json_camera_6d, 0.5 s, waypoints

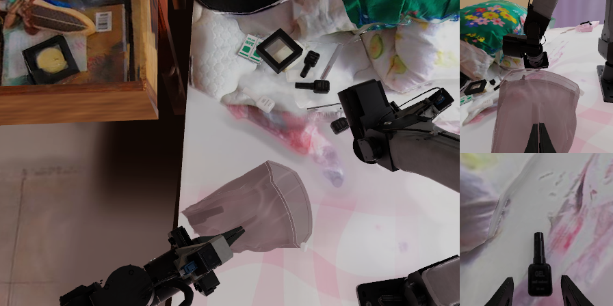R 334 -47 835, 59 -19 78, 56 80 -22, 50. L 10 120 654, 84 -46 29, 50 86 -10, 3. Camera 815, 0 -29 -96
{"right": {"position": [0.334, -0.047, 0.835], "rotation": [0.582, -0.568, -0.582, 0.556, 0.800, -0.224], "gripper": 0.050}, "left": {"position": [0.010, 0.120, 0.654], "rotation": [0.200, -0.231, -0.952, 0.501, 0.859, -0.103], "gripper": 0.003}}

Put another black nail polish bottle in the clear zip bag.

{"right": {"position": [0.334, -0.040, 0.850], "rotation": [0.596, -0.586, -0.549, 0.555, 0.795, -0.245], "gripper": 0.047}, "left": {"position": [0.010, 0.121, 0.657], "rotation": [0.208, -0.242, -0.948, 0.500, 0.859, -0.110], "gripper": 0.000}}
